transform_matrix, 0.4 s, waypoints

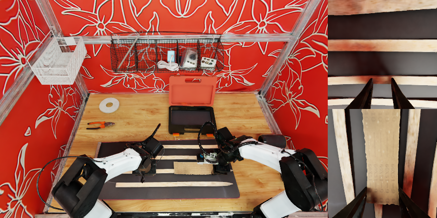R 231 -156 25, 3 28 -96, 100 -4 2, 58. L 219 160 20, 19 2 -98, 0 -100 -2, 37. Camera -124 69 875, 65 0 -76, -1 -100 -1
right matrix: 0.028 0.999 0.030 0.231 0.958 -0.035 0.284 -0.156 0.285 0.021 -0.958 0.025; gripper: 0.058
left matrix: 0.981 -0.003 0.192 0.219 -0.007 -1.000 0.017 0.160 0.192 -0.018 -0.981 0.020; gripper: 0.037

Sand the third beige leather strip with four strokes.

right matrix: 0.023 1.000 0.000 0.220 0.973 -0.022 0.232 -0.220 0.232 -0.006 -0.973 0.020; gripper: 0.042
left matrix: 0.982 -0.001 0.189 0.219 -0.006 -1.000 0.023 0.160 0.188 -0.024 -0.982 0.014
